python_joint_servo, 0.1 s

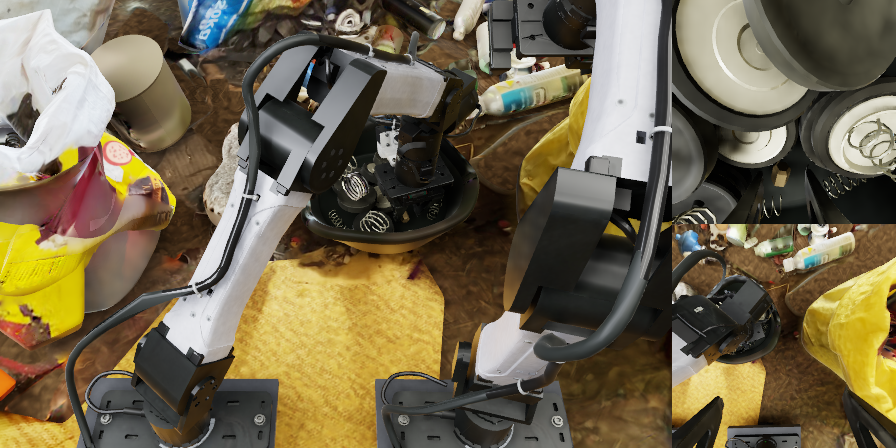R joints -13 77 98 -84 -5 -12, 272 -218 362, 47 -1 -88, 1 -100 1, 92. L joints -40 136 102 -56 -1 -60, 346 -115 29, 3 1 -100, 34 -94 0, 31. Camera -250 -2 754, 62 0 -79, 0 -100 1
right.servo_j([-0.227, 1.347, 1.717, -1.474, -0.093, -0.217])
right.gripper.move(0.092)
left.servo_j([-0.695, 2.376, 1.779, -0.970, -0.011, -1.044])
left.gripper.move(0.031)

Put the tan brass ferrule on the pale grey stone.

left.servo_j([-0.694, 2.373, 1.753, -0.956, -0.011, -1.028])
left.gripper.move(0.029)
